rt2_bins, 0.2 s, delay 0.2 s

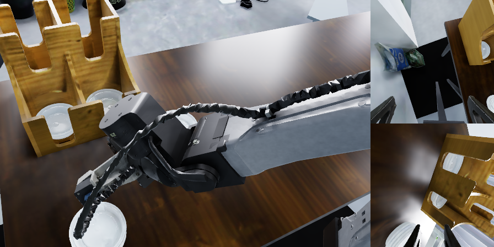R 265 1 101, 70 33 -63, 46 47 76, 31. L 278 361 313, 49 3 -87, 1 -100 -3, 93. Camera -83 7 554, 63 -21 -75, -21 -97 10

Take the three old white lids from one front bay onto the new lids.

0 139 126 122 142 115 114 173 128 128 128 128 128 128 0
